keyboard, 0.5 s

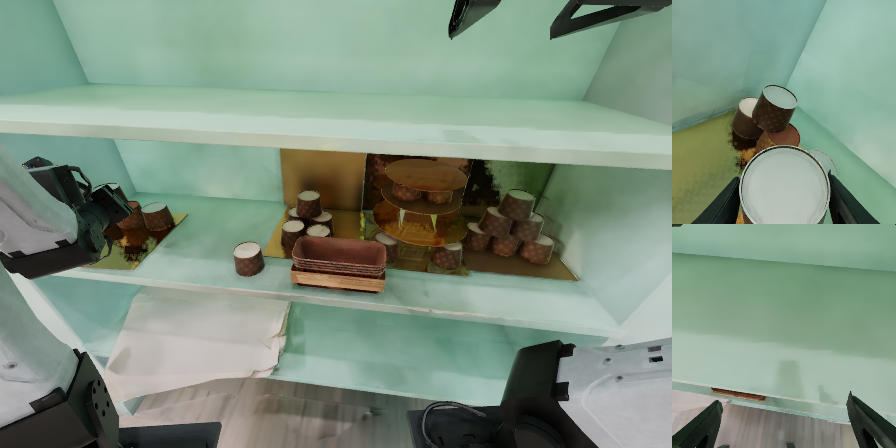R 154 -15 298, -3 55 83, 100 -2 4, 92. L -475 292 481, -46 23 86, 77 -37 52, 58. Camera 402, 1 56 83, 100 -2 0

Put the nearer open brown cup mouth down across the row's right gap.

L> d17 r9 w3 k2 e3 j15 x1
